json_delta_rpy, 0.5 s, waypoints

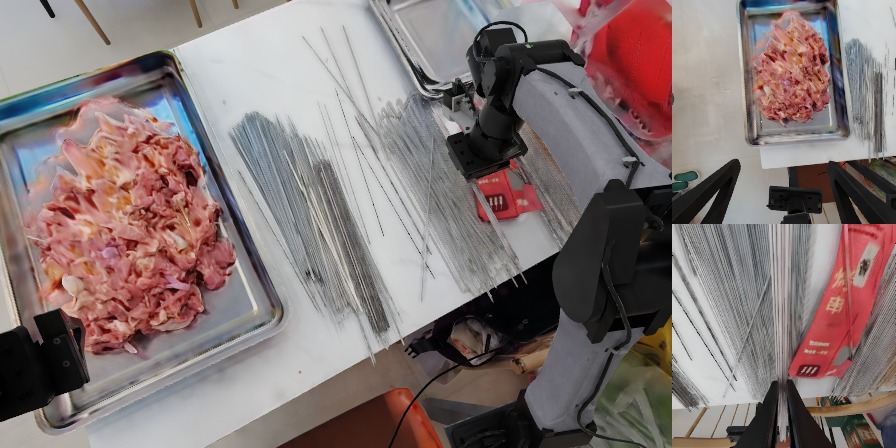R 386 -302 78, -6 0 -100, 4 -100 0, 10. L 276 278 306, 46 1 -89, 2 -100 0, 92. Camera 154 12 751, 31 -11 -94, -32 -95 1

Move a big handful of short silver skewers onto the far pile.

{"right": {"position": {"x": 15.3, "y": -141.1, "z": -4.4}, "rotation": {"roll": -9.4, "pitch": -3.4, "yaw": 2.4}, "grip": 0.06}, "left": {"position": {"x": 0.0, "y": 0.0, "z": 0.1}}}
